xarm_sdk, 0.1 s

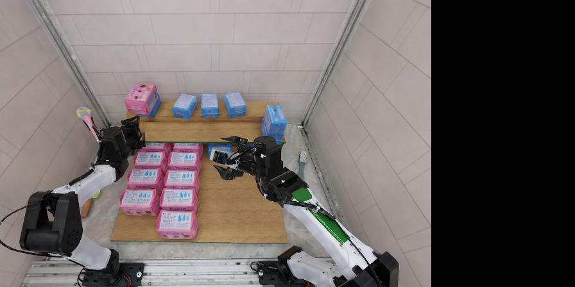R 306 -77 313, 61 74 -30, -68 29 -67, 92. L 501 259 249, 98 -12 -17, -17 0 -99, 81. Camera -105 -59 860, 64 0 -77, -1 -100 -1
right.set_servo_cartesian([305.7, -76.8, 313.3, -114.0, 43.0, -56.2])
right.set_gripper_position(847)
left.set_servo_cartesian([500.8, 259.4, 249.4, -99.7, -1.3, -96.7])
left.set_gripper_position(746)

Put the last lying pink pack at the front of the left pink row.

right.set_servo_cartesian([305.8, -76.9, 313.4, -114.0, 42.9, -56.2])
right.set_gripper_position(848)
left.set_servo_cartesian([516.3, 257.5, 276.7, -91.3, 0.1, -97.4])
left.set_gripper_position(744)
